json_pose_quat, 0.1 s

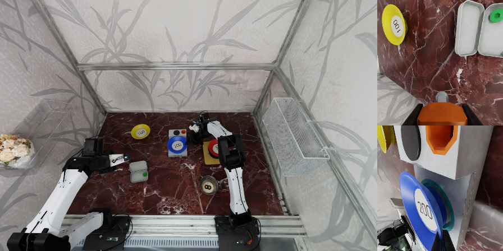R 430 -64 56, -9 75 -66, 4 -66 -75, 3. L 258 303 164, 49 0 -87, -85 -21 -48, 44. Camera -107 -85 905, 63 1 -78, 1 -100 -1
{"right": {"position": [0.430, -0.064, 0.056], "rotation": [0.411, -0.910, -0.036, 0.033], "gripper": 0.003}, "left": {"position": [0.258, 0.303, 0.164], "rotation": [0.160, -0.753, 0.607, -0.196], "gripper": 0.044}}

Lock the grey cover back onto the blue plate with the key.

{"right": {"position": [0.429, -0.067, 0.046], "rotation": [0.410, -0.911, -0.033, 0.034], "gripper": 0.000}, "left": {"rotation": [0.161, -0.753, 0.607, -0.195], "gripper": 0.000}}
